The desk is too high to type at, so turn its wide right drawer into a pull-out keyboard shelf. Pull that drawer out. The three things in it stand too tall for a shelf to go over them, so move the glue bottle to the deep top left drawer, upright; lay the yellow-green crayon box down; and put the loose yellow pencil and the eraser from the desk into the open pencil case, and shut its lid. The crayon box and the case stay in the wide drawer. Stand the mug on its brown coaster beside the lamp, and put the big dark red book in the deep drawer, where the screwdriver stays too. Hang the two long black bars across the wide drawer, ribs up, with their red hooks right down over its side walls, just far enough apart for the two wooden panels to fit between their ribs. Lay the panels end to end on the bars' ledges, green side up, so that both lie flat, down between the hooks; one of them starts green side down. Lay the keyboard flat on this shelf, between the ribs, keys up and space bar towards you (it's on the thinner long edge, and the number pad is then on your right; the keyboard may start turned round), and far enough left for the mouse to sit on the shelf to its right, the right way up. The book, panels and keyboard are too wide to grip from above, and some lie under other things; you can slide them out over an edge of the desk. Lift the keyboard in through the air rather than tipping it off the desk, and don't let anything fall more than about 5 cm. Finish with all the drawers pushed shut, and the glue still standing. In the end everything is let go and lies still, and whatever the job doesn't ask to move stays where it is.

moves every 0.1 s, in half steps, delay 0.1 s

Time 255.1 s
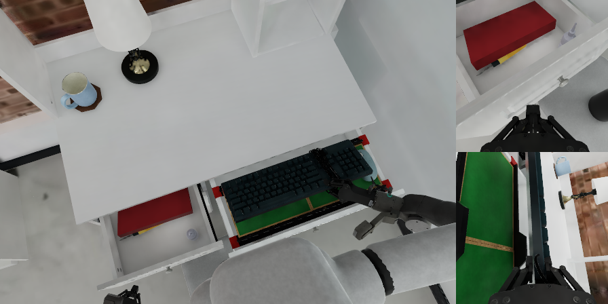C572 R567750305412526539489408537015e640655264 L430773231521563574596500473000e397654181

R502516484493500496490
R502512484
R503508488
R502506492
R500504494
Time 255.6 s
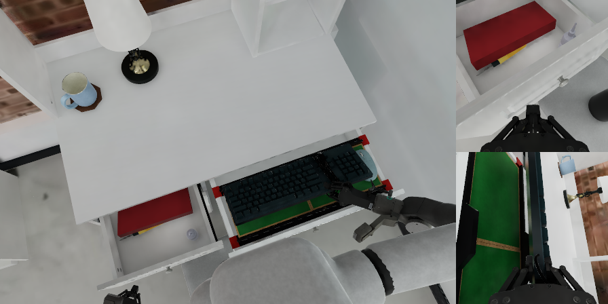C572 R568752303412529538488409540015e640655264 L430773231521563574596500473000e397654181

R500504494
R500504494
R500504494
R500504494
R499502496
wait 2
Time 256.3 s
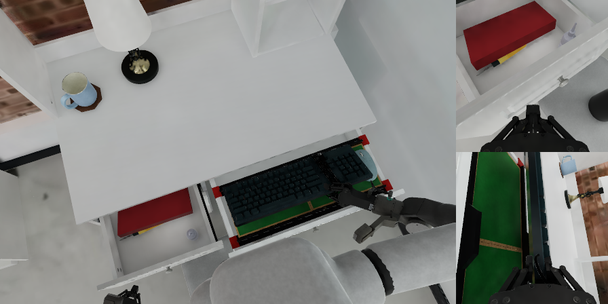C572 R568753302412529538487409540015e640655265 L430773231521563574596500473000e397654181

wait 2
R500512500
R501524498498502499490
R500530500
R502530501
R502522501488500497514
R504512499476500491513
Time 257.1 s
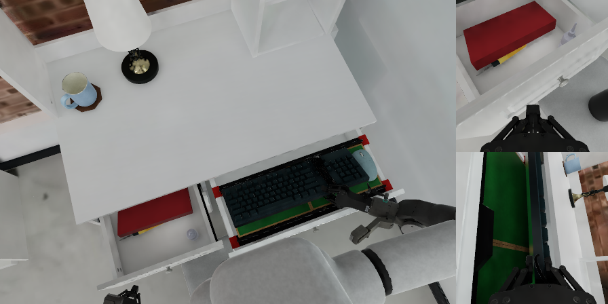C572 R567759301413532537487412545016e640658267 L430773231521563574596500473000e397654181

R503506503474500489524
R502504507476500491516
R502508509476500491522
R502510509474500489515
R500514506474500489511
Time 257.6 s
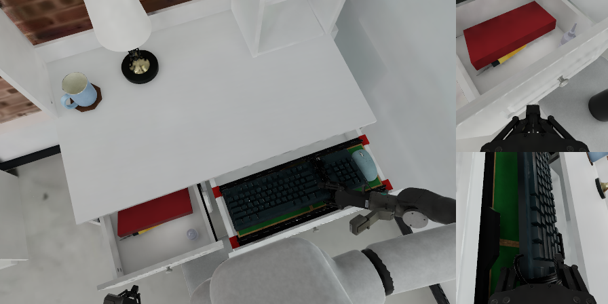C572 R568762301416547527479426564049e640655264 L430773231521563574596500473000e397654181

R501516502476500491500
R507508491487500494500
R511502482
R526492482
R537484486
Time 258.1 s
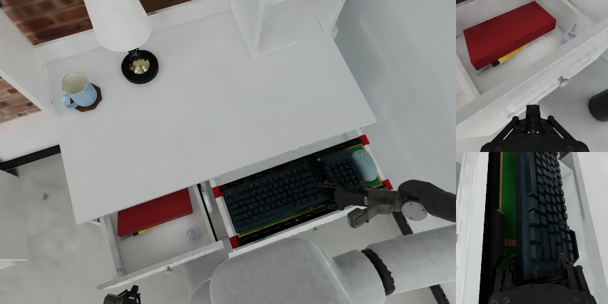C572 R569764299418554521476436573056e640652263 L430773231521563574596500473000e397654181

R534466497
R526454505
R519448507
R517448507e490452483
R512470503e493470496
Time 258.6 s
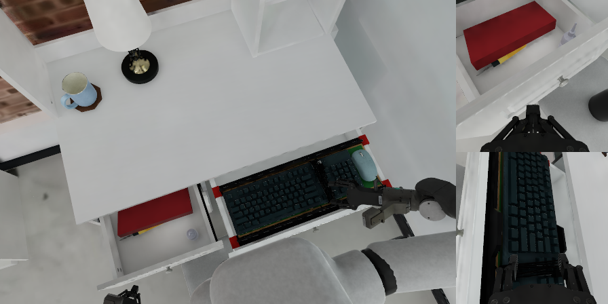C572 R575751299418554521476436573057e640644257 L430773231521563574596500473000e397654181

R506494500
R505502497
R504502499
R504502499
R506502500
R504502499
